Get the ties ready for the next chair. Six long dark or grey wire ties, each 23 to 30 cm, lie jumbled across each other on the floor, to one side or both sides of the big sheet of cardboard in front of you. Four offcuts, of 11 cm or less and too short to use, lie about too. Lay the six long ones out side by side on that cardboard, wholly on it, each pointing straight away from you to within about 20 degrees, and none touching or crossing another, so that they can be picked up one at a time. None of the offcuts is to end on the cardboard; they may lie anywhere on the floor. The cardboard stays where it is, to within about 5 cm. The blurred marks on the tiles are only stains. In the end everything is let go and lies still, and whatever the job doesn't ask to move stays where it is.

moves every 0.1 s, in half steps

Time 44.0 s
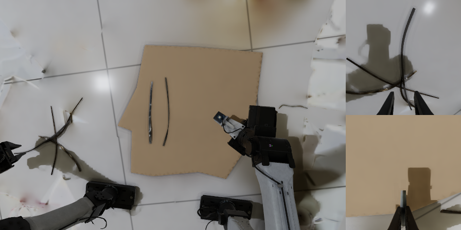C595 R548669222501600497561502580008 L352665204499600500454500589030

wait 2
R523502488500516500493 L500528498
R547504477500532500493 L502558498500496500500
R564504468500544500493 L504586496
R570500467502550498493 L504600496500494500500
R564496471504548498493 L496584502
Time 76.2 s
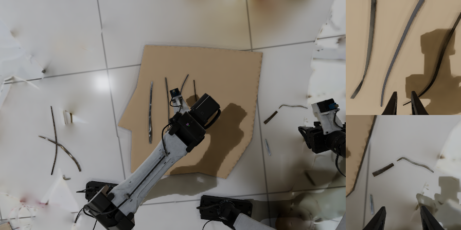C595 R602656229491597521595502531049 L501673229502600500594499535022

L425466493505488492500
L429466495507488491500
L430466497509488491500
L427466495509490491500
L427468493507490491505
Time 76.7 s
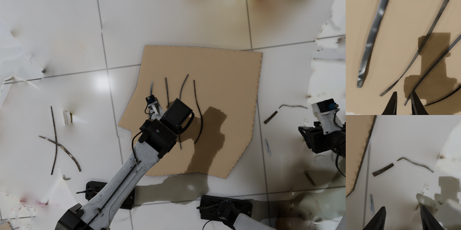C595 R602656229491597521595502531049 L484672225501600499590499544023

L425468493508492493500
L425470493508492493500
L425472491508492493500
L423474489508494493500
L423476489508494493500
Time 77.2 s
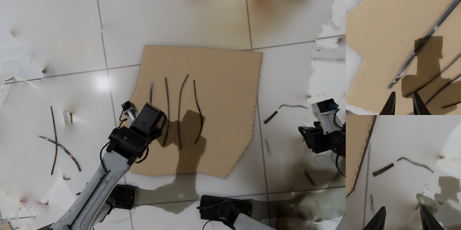C595 R602656229491597521595502531049 L468670221501600500586499552026

L423476489508494495500
L425476487506494496500
L423478487506494496500
L421480485506494498500
L421480481506496498500
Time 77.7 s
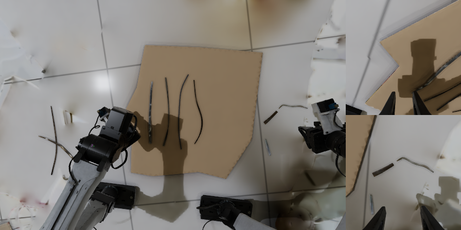C595 R602656229491597521595502531049 L451669218502600501581498559026

L420480479504496498500
L418482478504496500500
L418482478504498500500
L418484476502498500505
L418484476502498500505
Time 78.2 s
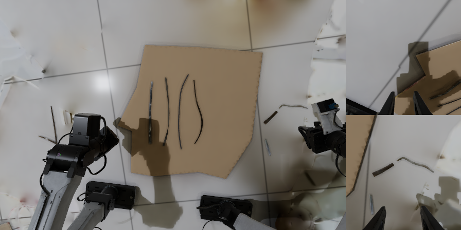C595 R602656229491597521595502531049 L434668214502600501575498566029

L418484476502498500500
L420486471502500500500
L420484473502500502500
L420486473502500502500
L420486473504500502500
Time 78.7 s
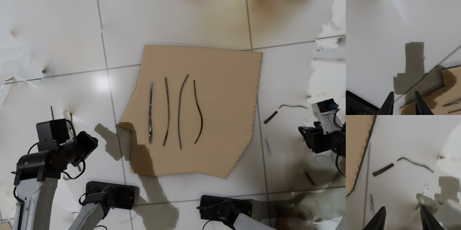C595 R602656229491597521595502531049 L417667210501600501569498572030

L420486473504500502500
L422484473504502502500
L422484475504502502500
L420484479504502502500
L419482484504500502500
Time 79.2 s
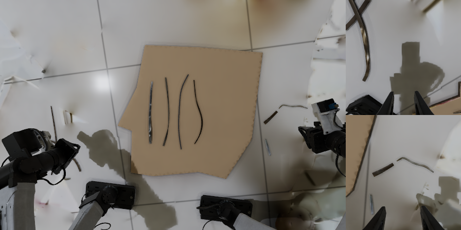C595 R602656229491597521595502531049 L401667203501600501563499578030

L443482494504504502500
L448484498504504502500
L450484495504504502500
L446484496
L460484499504502504500
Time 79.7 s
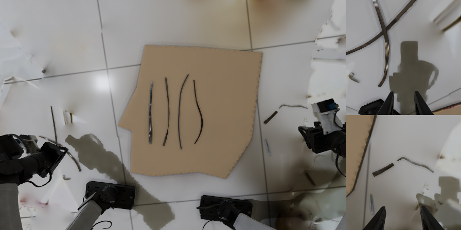C595 R602656229491597521595502531049 L390666201501600500561499579030

L468484500504504504500
L470484502504502504500
L466484502506502502500
L466484502
L470486502504502502500
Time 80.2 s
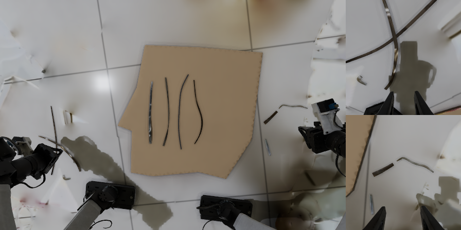C595 R602656229491597521595502531049 L386666200501600500560499580030

L474486504
L474486504504500504500
L474484502506500504500
L480484503506500504500
L484484505506502504500
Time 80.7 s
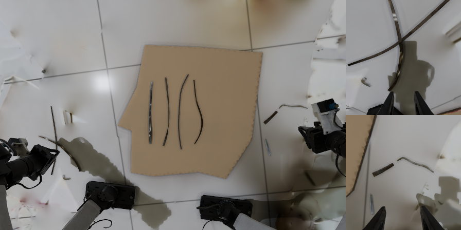C595 R602656229491597521595502531049 L383666199501600500559499580030

L487486509504502504500
L489486509504502502500
L489486509506502502500
L489486509506502502500
L492488507
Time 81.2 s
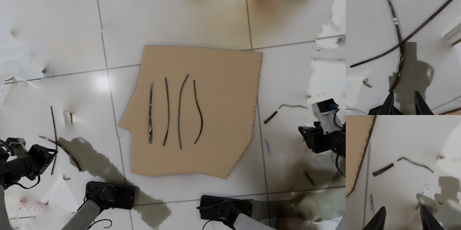C595 R602656229491597521595502531049 L382665199500600501560499580030

L496492504
L500494502
L502496502
L502496502
hold
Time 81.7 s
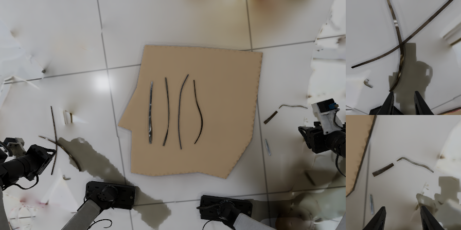C595 R602656229491597521595502531049 L381665200500600502560499580030

hold
hold
hold
L498518500500506502500
L498538498500512502500
L498558496500518502500
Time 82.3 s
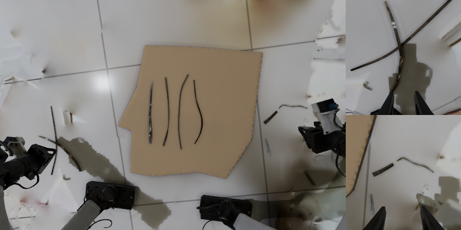C595 R602656229491597521595502531049 L381666200500600503563498578031

L500572494498520500500
L496574494498516500500
L494576496500514500500
L494572498500508502500
L494568500
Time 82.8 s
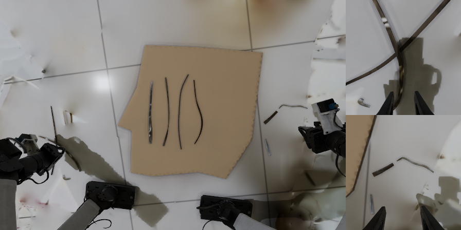C595 R602656229491597521595502531049 L381678199500600502569498572031

L496556500
L496544500
L498534498
L502530496
L506528494
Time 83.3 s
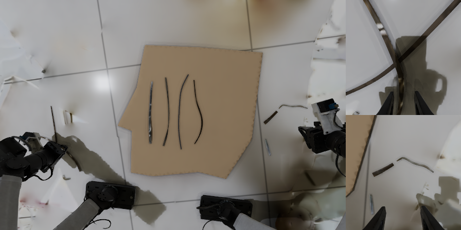C595 R602656229491597521595502531049 L380682200499600504569498572031

L507524491496502496500
L507522489496502496500
L507522489494500496500
L507520489494500496496
L507518491
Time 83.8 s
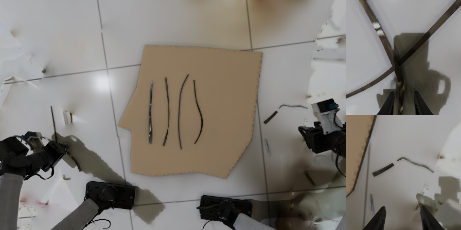C595 R602656229491597521595502531049 L381684199500600503570498572029

L506510494
L502504498
hold
hold
L502500498500500500472
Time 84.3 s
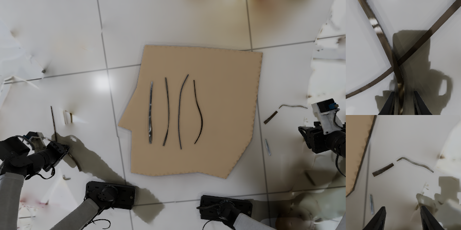C595 R602656229491597521595502531049 L381685199500600502570498572019

L502502498500500500472
L502502500500500498490
hold
hold
hold
L504478500
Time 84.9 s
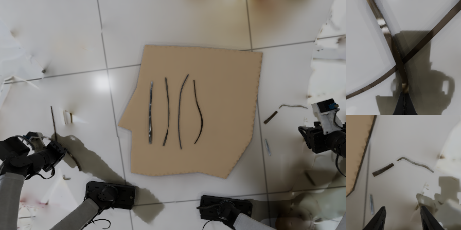C595 R602656229491597521595502531049 L381685199499600502570499572002

L504454500
L506432502
L500412506
L509406509504500506498
L525412508
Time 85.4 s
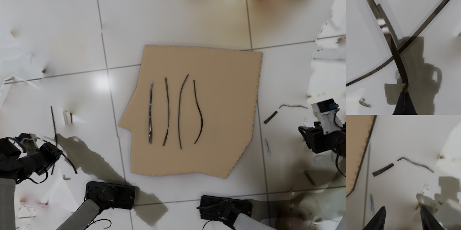C595 R602656229491597521595502531049 L382675199501600502570498571002

L532432506
L530450504
L522464504
L516468505
L513466509504496504498
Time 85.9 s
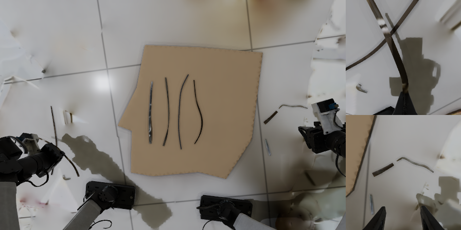C595 R602656229491597521595502531049 L387670199502600500571498571002

L511466509504496506498
L509466511504496506498
L505468512504498506498
L499472510507496508498
L495474508507496508498
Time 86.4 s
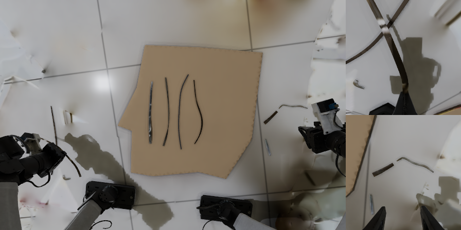C595 R602656229491597521595502531049 L390669200503600500570498571002

L495474508507498508498
L495476508506498506498
L495476508504498506498
L495480508504498506498
L496486506
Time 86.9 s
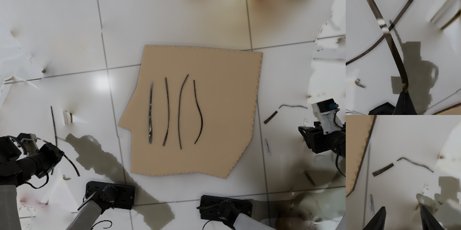C595 R602656229491597521595502531049 L389666201501600502570498572002

L498494500
hold
hold
hold
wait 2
L526502506500506498498
